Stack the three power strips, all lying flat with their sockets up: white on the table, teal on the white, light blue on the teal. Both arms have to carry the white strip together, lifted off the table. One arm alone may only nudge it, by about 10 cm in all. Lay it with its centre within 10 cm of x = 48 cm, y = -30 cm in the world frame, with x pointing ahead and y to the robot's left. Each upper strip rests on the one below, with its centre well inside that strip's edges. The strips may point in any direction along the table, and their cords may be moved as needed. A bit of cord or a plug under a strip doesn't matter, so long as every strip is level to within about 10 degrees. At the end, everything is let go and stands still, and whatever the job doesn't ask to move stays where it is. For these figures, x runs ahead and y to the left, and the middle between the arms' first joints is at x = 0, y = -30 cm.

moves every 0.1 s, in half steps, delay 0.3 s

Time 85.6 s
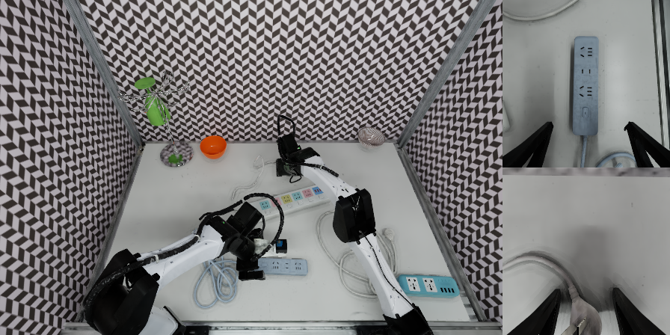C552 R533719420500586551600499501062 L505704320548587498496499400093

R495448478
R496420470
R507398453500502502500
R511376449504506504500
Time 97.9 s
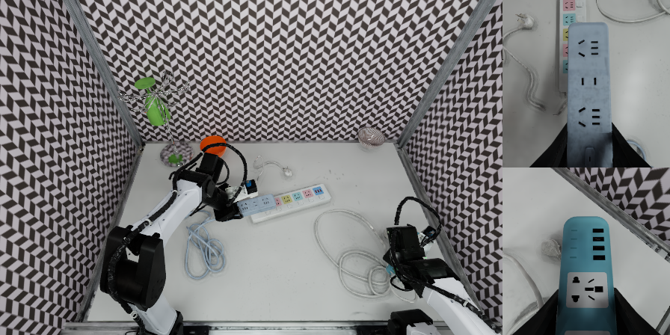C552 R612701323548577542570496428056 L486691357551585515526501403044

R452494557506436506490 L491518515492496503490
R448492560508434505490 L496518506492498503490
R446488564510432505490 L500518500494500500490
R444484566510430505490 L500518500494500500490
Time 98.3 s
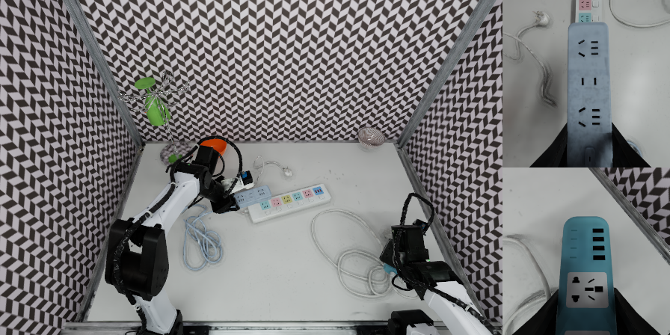C552 R607701327536579550585496447056 L483690363550585517530501405044

R444478568512430507490 L500518500
R442468570516430507490 L500518500
R443460576521428509490 L500516502
R441458576523428509490 L500512500
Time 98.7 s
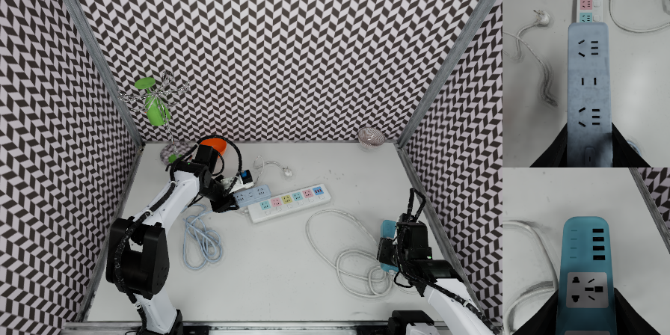C552 R602703330520582554596495471056 L483690363550585517530501405044

R439460574523428509490 L500506500
R436462570523428509490 L500500500
R434464568523428509490
R432466567525428508490
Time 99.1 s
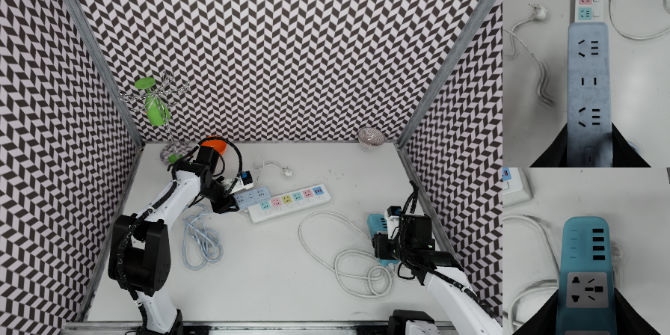C552 R597702336503583555600497498056 L483692363550586515530499405044

R432468567525428508490
R432468565525428508490
R430468563525428510490
R430468559525428510490
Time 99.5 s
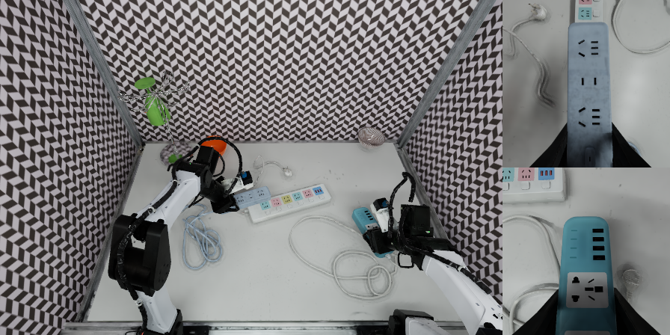C552 R591701342486584553596499527056 L483692363550586515530499405044

R430470557525428512490
R427472553523428513490
R423476547519428513490
R422478539517428513490
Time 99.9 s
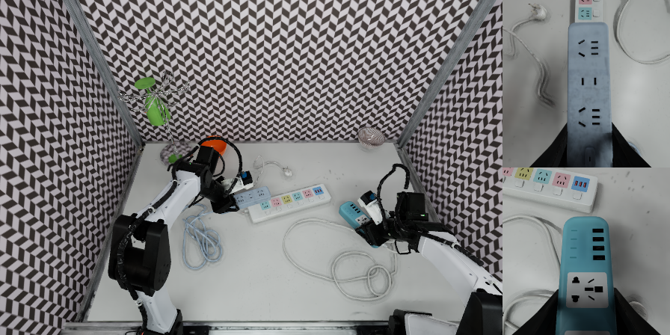C552 R585701349471583548585499552056 L483692363550586515530499405044

R424482533515428515490
R426484529513428515490
R425486525511430515490
R425486523509430517490
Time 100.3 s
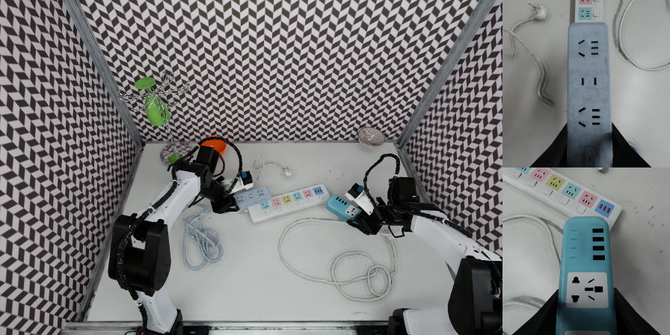C552 R578699357459581541566496575056 L483692363550586515530499405044

R425488519507430518490
R427490517505430518490
R429492513503432518490
R429492511501432520490
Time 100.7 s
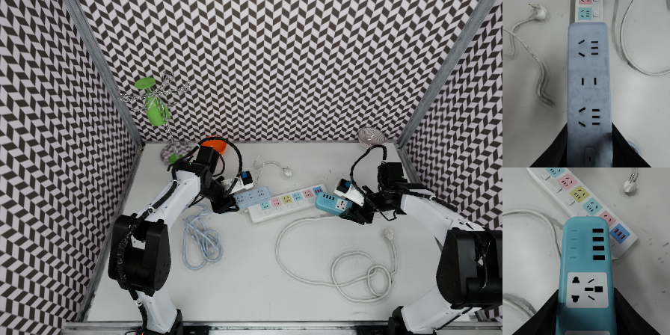C552 R571699363449581529541494591056 L483692363550586515530499405044

R430492507501434520490
R432494504499434520490
R434494498495436520490
R440494496493442520490
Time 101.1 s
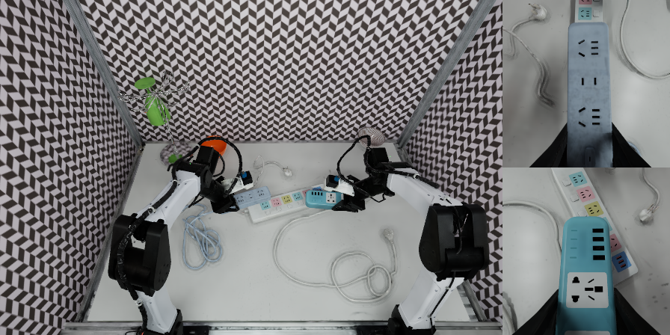C552 R564698370444582514512491599056 L483692363550586515530499405044

R449496487491454521490
R457496479489462521490
R461496479487468521490
R461498483489470519490
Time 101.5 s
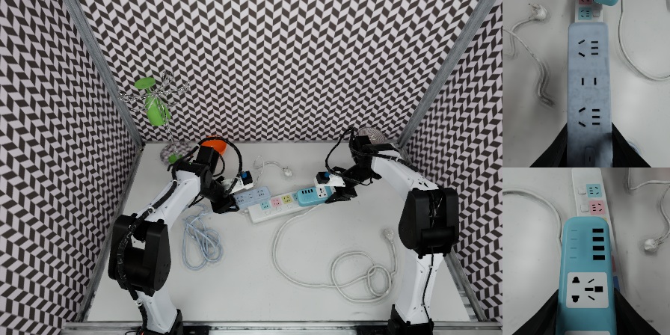C552 R557698376443582500483488598056 L483692363550586515530499405044

R461500485487474519490
R465500480487478519490
R467502482487480517490
R469502482487480517490
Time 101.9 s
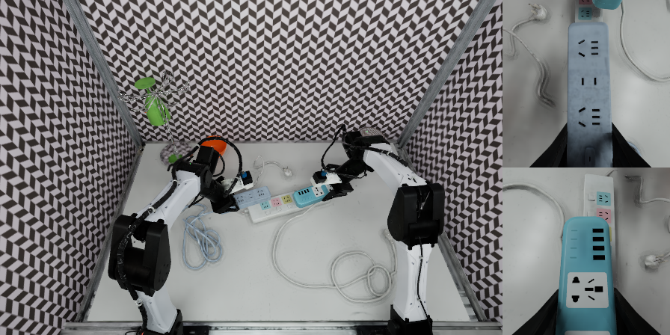C552 R554697377444582492468488594056 L483692363550586515530499405044

R473502484487484517490
R477504479485490517490
R482504475485494515490
R482504477485496515490
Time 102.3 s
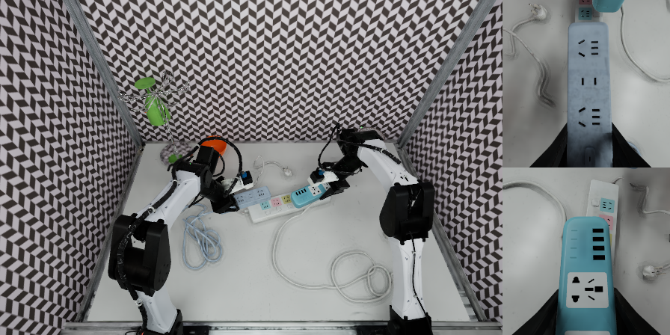C552 R552697378445582487460487591056 L483692363550586515530499405044

R483504481487498515490
R483504483487498515490
R483504485489498515490
R483500489491500515490
